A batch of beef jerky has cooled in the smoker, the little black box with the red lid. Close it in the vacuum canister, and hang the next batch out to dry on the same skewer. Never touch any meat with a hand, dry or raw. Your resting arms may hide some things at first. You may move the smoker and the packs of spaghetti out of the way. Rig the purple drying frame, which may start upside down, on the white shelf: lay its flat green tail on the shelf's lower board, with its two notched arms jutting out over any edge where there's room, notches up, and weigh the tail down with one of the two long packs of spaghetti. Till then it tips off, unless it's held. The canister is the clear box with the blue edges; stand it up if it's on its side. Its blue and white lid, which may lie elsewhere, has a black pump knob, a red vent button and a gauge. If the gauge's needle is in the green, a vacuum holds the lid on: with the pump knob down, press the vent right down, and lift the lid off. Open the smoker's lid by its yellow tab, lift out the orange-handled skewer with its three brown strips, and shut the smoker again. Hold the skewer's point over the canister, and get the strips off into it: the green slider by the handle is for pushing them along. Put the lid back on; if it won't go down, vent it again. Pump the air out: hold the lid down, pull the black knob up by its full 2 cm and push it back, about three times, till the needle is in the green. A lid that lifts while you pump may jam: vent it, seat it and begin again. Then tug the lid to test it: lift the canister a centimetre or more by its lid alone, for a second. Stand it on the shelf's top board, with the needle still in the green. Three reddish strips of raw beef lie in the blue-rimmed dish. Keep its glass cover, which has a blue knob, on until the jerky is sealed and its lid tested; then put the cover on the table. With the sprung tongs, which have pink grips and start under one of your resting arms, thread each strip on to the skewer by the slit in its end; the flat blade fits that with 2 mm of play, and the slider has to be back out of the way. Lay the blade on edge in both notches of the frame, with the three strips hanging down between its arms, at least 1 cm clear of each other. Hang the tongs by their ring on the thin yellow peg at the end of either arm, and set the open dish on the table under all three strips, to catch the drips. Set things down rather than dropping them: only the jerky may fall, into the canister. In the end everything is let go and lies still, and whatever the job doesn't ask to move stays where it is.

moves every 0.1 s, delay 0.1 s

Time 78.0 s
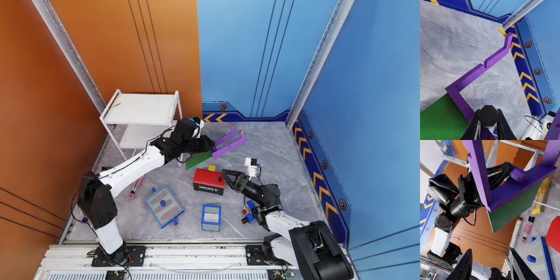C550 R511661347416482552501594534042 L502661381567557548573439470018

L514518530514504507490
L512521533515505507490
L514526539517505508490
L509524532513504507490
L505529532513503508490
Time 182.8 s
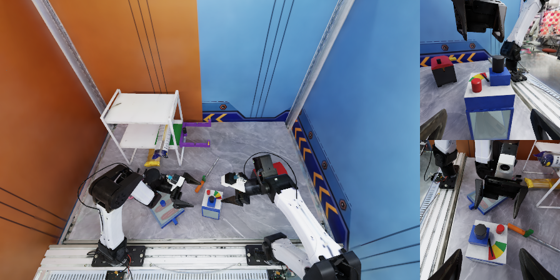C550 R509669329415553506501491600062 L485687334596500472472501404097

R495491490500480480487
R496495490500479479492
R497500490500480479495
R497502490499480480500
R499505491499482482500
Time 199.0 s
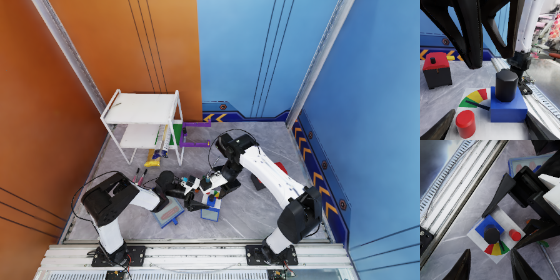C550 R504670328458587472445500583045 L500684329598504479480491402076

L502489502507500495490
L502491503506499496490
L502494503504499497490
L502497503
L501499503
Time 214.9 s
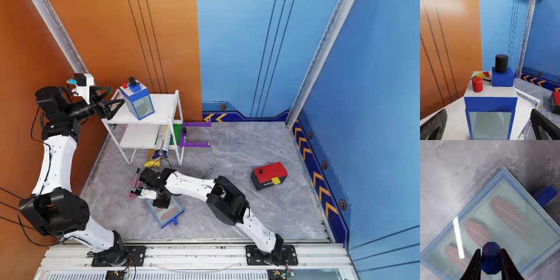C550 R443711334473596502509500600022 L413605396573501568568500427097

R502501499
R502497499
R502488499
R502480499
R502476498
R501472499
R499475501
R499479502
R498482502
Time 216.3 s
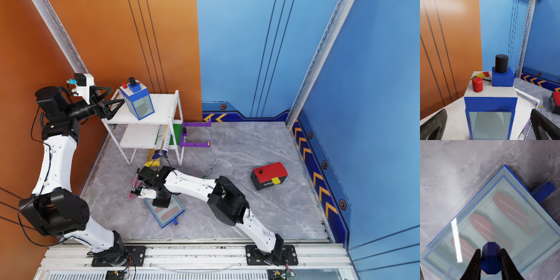C550 R444707333476597501508501600022 L413605396573501568568500427097

R498489502
R501493500
R501493500
R500493500
R500493500
R500494500
R500494500
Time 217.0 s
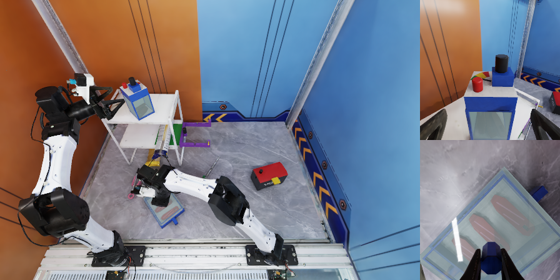C550 R443705333475597502508500600022 L413605396573501568568500427097

R500496500
hold
R501503500
R501504500
R501503500
R501504500
R501503500
R501503500
R501503500
R500503500
R500502500
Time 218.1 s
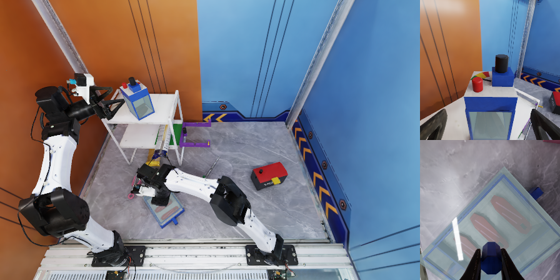C550 R443703333474597503508499600022 L413605396573501568568500427097

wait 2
R508498501
R516494502
R529488502
R535478506
R534474510501500504490
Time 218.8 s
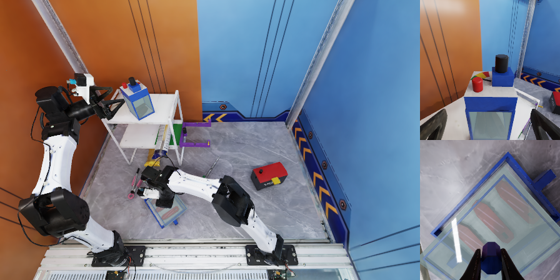C550 R450705332478598501507501600022 L413605396573501568568500427097

R534475511501500505490
R535482508501499504490
R538488504
R539490504
R538490505499498503490
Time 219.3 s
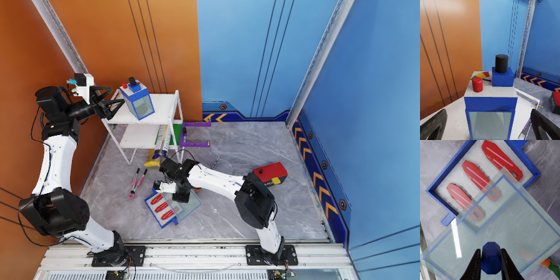C550 R467697335476597503509499600022 L413605396573501568568500427097

R538491505499498503490
R538493505499498503490
R539496504499498503490
R539498504499498503490
R539501503499498502490
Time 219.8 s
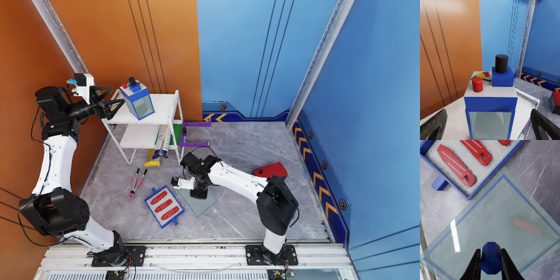C550 R485695337475597503510499600022 L413605396573501568568500427097

R538502504499497502490
R538504503499497502490
R539506503499497502490
R539508502499497502490
R538509502499496503490
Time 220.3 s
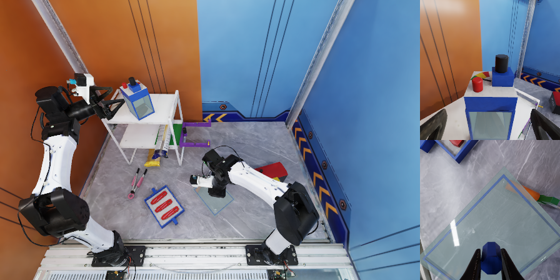C550 R503696340475597504511498599022 L413605396573501568568500427097

R537511502498496503490
R537513503498496503490
R536514502498496502490
R535516501499495502490
R535517501499495503490
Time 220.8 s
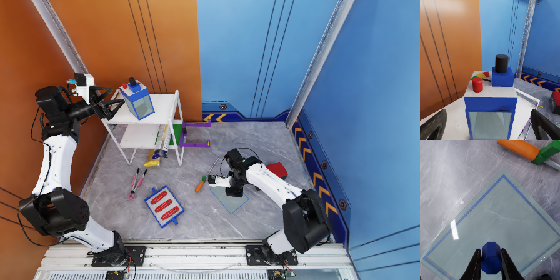C550 R521700342475597504512498599022 L413605396573501568568500427097

R533517501498495503490
R521512500498496503490
R513515499498495503490
R508518497498496503490
R508521496497497503490
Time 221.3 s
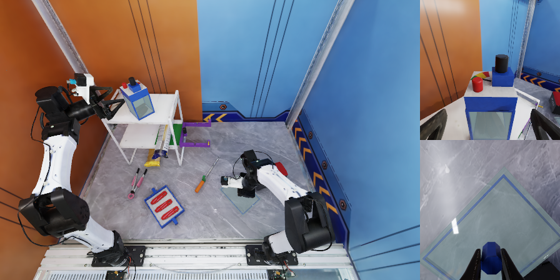C550 R532705344475597505510497599022 L413605396573501568568500427097

R508520497497498503490
R502518498497498503490
R499518498496498503490
R497518497495499503490
R497518496494499503490
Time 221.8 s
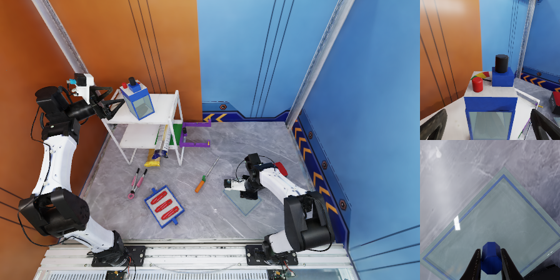C550 R535710344474596507508495600022 L413605396573501568568500427097

R497517495494500502490
R497516494494500502490
R498516494494500502490
R498514493494500502490
R498512493494500502490
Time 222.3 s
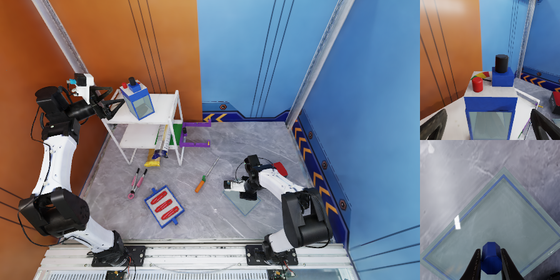C550 R535713344474596507507494600022 L413605396573501568568500427097

R498509493494500502490
R498509493494500502490
R498509493494500502490
R498509493494500502490
R497508493494500501490
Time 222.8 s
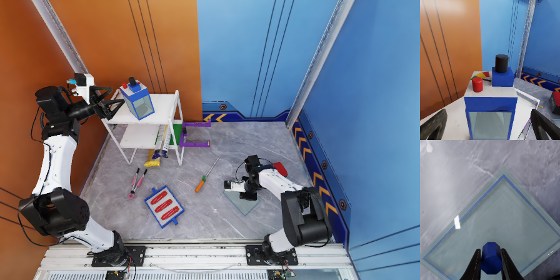C550 R535714345473596507508495600022 L413605396573501568568500427097

R498508493495500501490
R498508493495500501490
R498508493495500501490
R498508493495500501490
R498508493495500501490
R498507493495500501490
R497507493495499501490
R497507493495499501490
R498510493495499501490 L500506495499499501500
R498511493495500500490 L499512491498498501500
R498511493495500500533 L498525483496496502495
R498511493495500500533 L498534475494494503495
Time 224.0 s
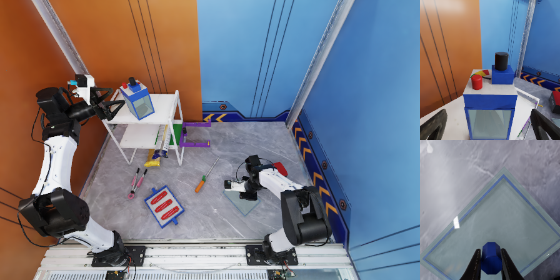C550 R535714345472596506508496600024 L413607395573502568568499427096

R499510493496500500527 L497531474495493504500
R500500494497500500500 L495531475495492505494
R502492494497500500500 L494536476494492505494
R504485494497500500500 L493544476492491505500
R503485494 L494535483493493504500
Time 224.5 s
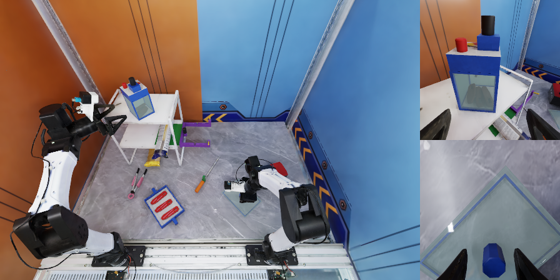C550 R536716344472596504508498600053 L413619386568509573573497432087

R503474497499501501500 L494535483494493504495
R503466498500503501500 L494537482494492505495
R503463498500504501500 L494541479493492504500
R498470497500507502500 L494541479492491505495
R494480495499510502500 L493542479493491505495
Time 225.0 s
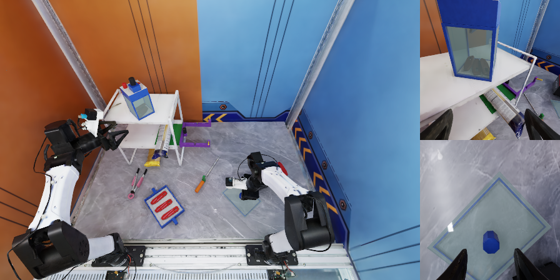C550 R536707345471595507509495599053 L411632379561518577579494439082

R491487494499513502500 L493547479492491505500
R487487496500515503500 L492550479491490505494
R485488497502517503500 L492550480491490505494
R485490498502519503500 L492549480491490506500
R490494499501516502500 L493537486493493505500
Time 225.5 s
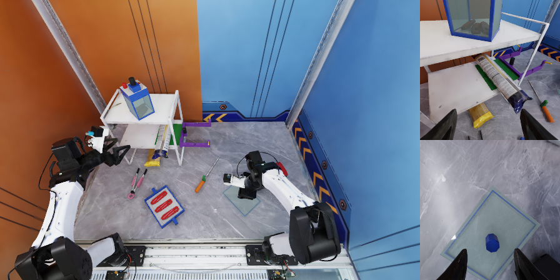C550 R532701344469594514522493597053 L410648371552528581585493448073

R491494502502517501500 L493537487493493505494
R490494504503518501500 L492541487493492505494
R487493504505520502500 L493550483491491505500
R492493504505517501500 L494537487493493504500
R493493506505518502500 L493536489494492505495
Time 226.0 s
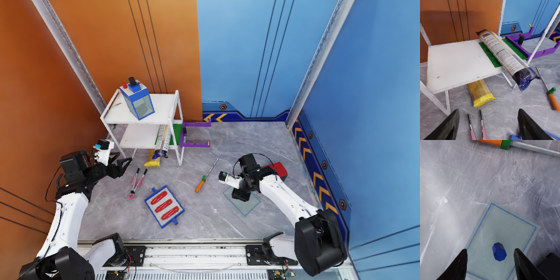C550 R526699343469593521537492592053 L409662365543538582590492456067

R491493508505519502500 L493539489494492506495
R487493507506521502500 L493548487492491506500
R491494507506517502500 L494536491495493505500
R492493508506519502500 L494534493496493506500
R492493510507520503500 L494535494496493506500
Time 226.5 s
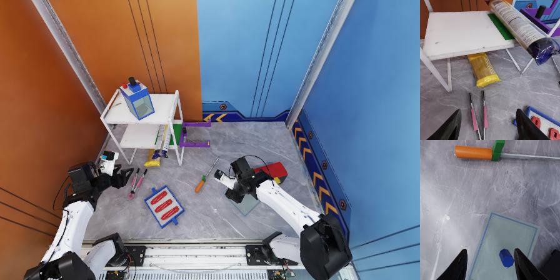C550 R521698343471591529552489585053 L406677361534548581594492466063

R487492510508521503500 L494543492494492507500
R491492510507518503500 L495534494495493505500
R492491511508519503500 L494534496496492505500
R491492511508521503500 L492535497496491505500
R486492510509521504500 L492544496494490505500
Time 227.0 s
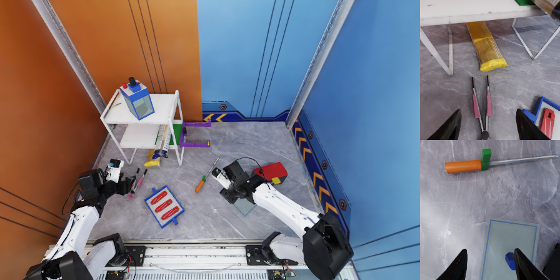C550 R517697343475589538566487574053 L405690358525556579596496473063

R491493511508518504500 L493535497495492504500
R489494513509522504500 L493532499496492504500
R485496513510526504500 L492529501497492505500
R478497512511529505500 L494527500497493504500
R477495515513533507500 L494521499498494503500
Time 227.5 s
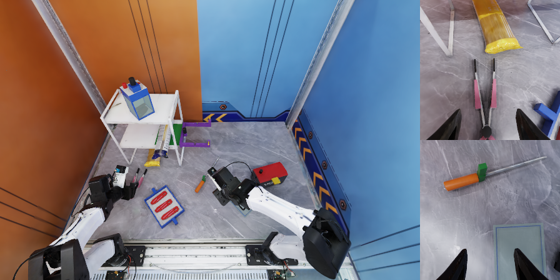C550 R511698343481586547578484561053 L404704356516563576598498481063

R477490519515535508500 L495510501500495503500
R474486522517536510500 L497505501501497502500
R474486521518536510500 L499504499
R476488520518536510500 L499505498
R477491517517535509500 L499506497
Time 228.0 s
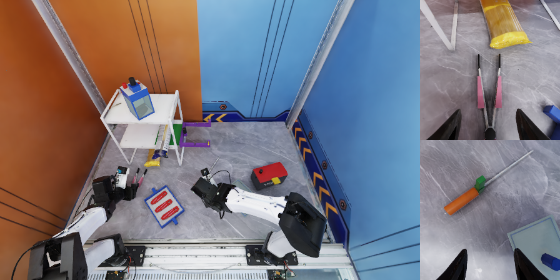C550 R500701344496581558594483531053 L403707357512564576599500484063

R480493515517535508500 L500506497
R482496513516535507500 L500506497
R484498511516534506500 L500504498
R485501510516534506500
R488501508516531504500
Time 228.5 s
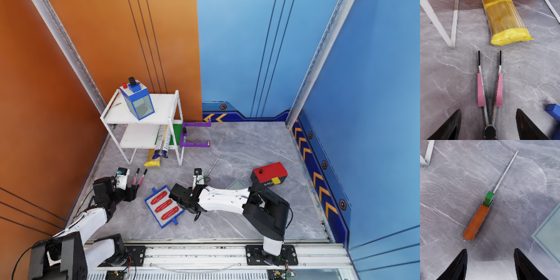C550 R489703347512574566599489494053 L403708356511565576599500485063

R495498507514524503500
R499497505513521501500
R501495505512518500500
R497496506512516499500
R499497504510513498500
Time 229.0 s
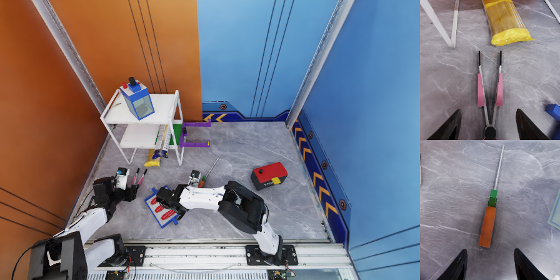C550 R483707348525570566594497467053 L403708356511564576599500486063

R501496503509511497500
R501495503509510496500
R500495503509509496500
R500497503509508495500
R503496502508506495500
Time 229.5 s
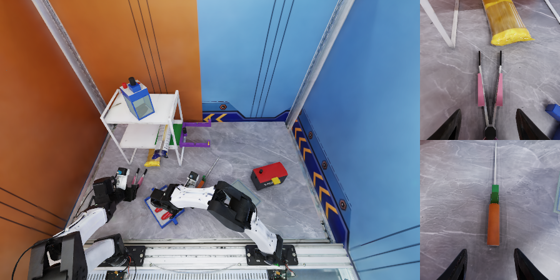C550 R480709349532569565589501455053 L403708356511564576599500486063

R505494503508504494500
R506492503507502494500
R505491504507501494500
R504492504507500494500
R504492504507500494500
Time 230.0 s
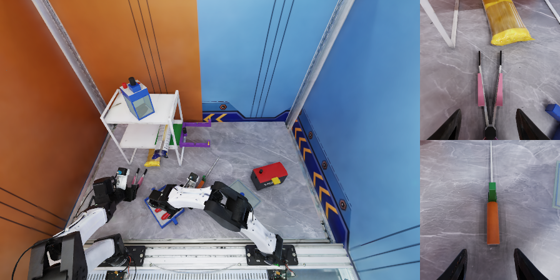C550 R480710348535568564587502451053 L403708356511565576599500486063

R504493503506500495500
R503495503504500496500
R502496502503500498500
R501498502
hold
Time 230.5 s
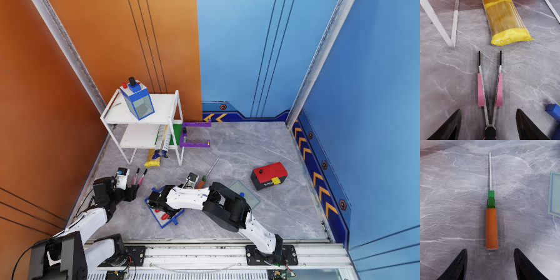C550 R480708349538563568587501450053 L403708356511565576599500486063

hold
hold
hold
R503505503 L501504504
R505508507 L502507508
R508514513 L502512516
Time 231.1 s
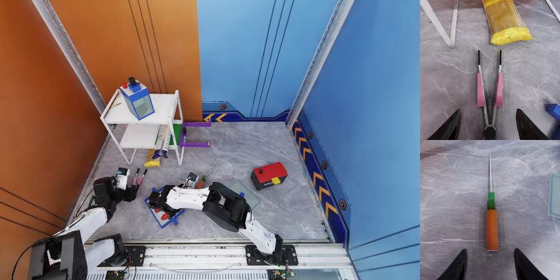C550 R480708349538562568587501451053 L403710356511565575599500485063

R510517517 L501510521503498500500
R511516520 L499506523505498501500
R508514519 L497499524507498501500
R505512516 L496494524507498502500
R503510513 L497493523507498502500
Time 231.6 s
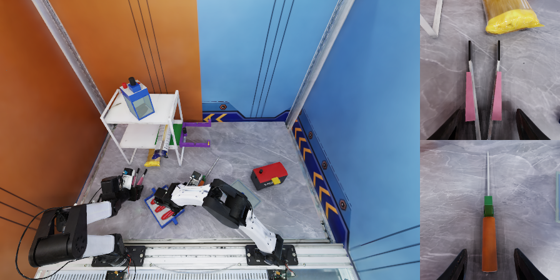C550 R484713354539563567587500450053 L405718360513569572599498484063

R504509511 L497491522507498502500
R504508510 L497493520506498501500
R505509510 L496494518504498501500
R505509510 L497496517503498500500
R505509510 L498498515503498500500
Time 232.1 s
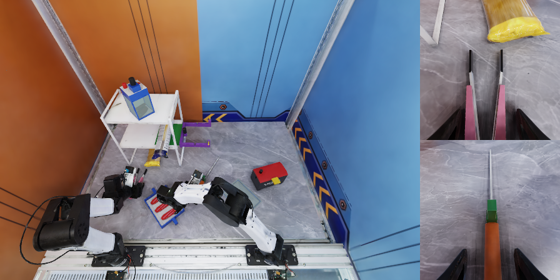C550 R485715357538563568587501451053 L405719364512566574599500485063

R504507508 L498498512
R504506506 L498497508
R504505504 L497497506
R504505503 L497498505
R504505503 L498498505
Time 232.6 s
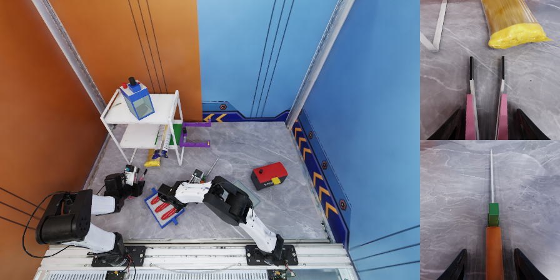C550 R485716358537563568587502451053 L405719366512564576599500485063

R504504504 L498498505
R503504503 L498498505
R501502502 L498498504
L499498502
L500498501
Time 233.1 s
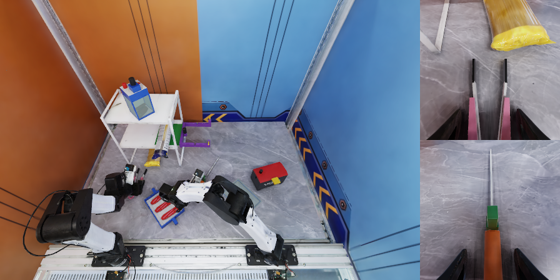C550 R486717359538563568587501451053 L404718367511564576599500486063

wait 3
L500498501
hold
L500498501
hold
R500500500500500499460 L500499500500501501473
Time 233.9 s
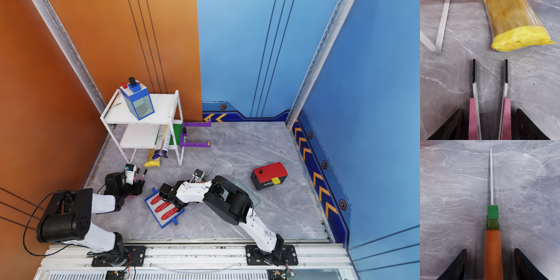C550 R486717359538563568587501451053 L404718367510565576599500487063

R500500500500500499460 L500499500500501501473
R500495500500500499465 L500494500500500500485
R500490499500500500483 L500490500
R500482499500500500484 L500481501
R499473500500500501484 L500475502
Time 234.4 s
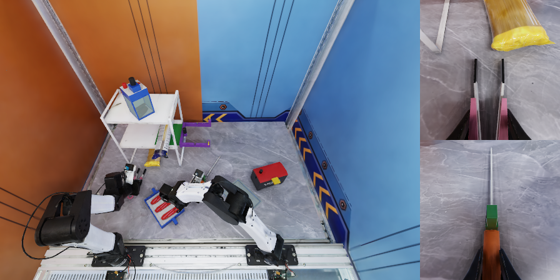C550 R487717359539562568587499451018 L404717367510565575599500487037

R498469501 L500477501
R495465502501500503490 L500483499
R494467502502500504490 L500495496
R494470502502500505490 L500500496
R494474502502500505490 L500501498
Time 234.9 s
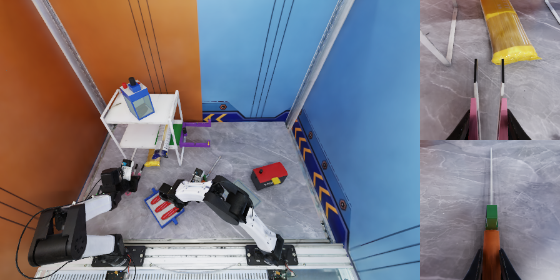C550 R488715359541562567587495451018 L404710368510564576599500487037

R494476502502500505490 L500498501
R493476503503500506490 L500496503
R493476503503500506490 L499496503
R493479503503500506490 L499496503
R495486502502500504490 L500496503
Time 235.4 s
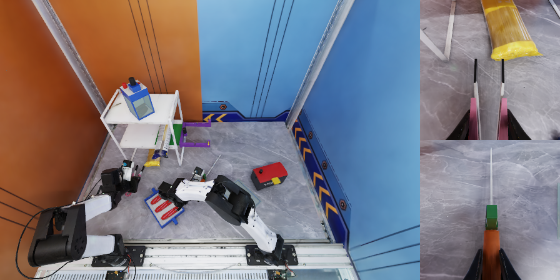C550 R487711359540562568587498451017 L404710367511566575599499487037

R498496500 L500497502
R501503499 L500497502
R501504499 L500498501
R501504500
R501504500
R501504500
R501504499
R501504499
R501504499
R501503500
R501503500
R505500498
R508496497
R515488495
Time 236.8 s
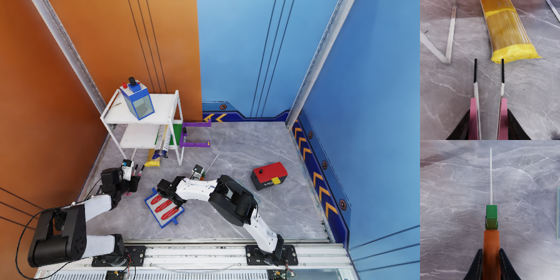C550 R487708359538562568587500451017 L404709367510565575599500487037

R519478494
R521469494
R521466495501500503490
R522469496
R524474495
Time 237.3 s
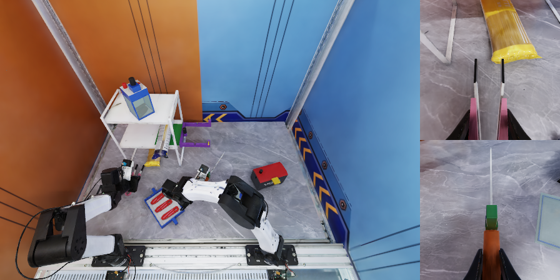C550 R493702356538562569587502451017 L404709367510565575599500487037

R525477494
R524477493
R526473492
R529469491
R534465492
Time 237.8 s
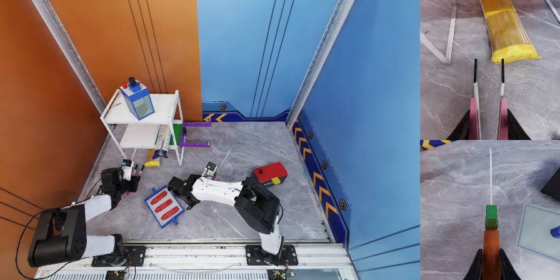C550 R501694354538562569587502451017 L404709367510565576599500487037

R535464493
R534467494498499497490
R524478496498498496490
R516488497498498496490
R509496498499497496490
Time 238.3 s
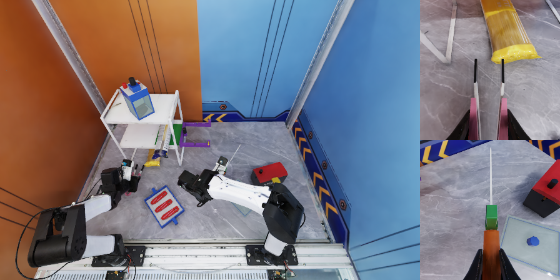C550 R511681352537562569587503451017 L404709367510565576599500487037

R507498499499498496490
R507494500501496496490
R507490502504494495490
R508487503508489491490
R507484505511485488490
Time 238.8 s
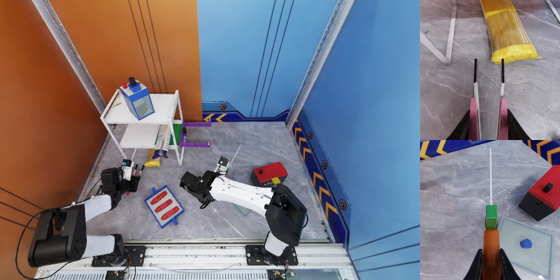C550 R514682351538561570589497454017 L404709367510565576599500487037

R505482507514481486490
R501481508515480486490
R498480509515480486490
R494479511516481487490
R493479511515481488490
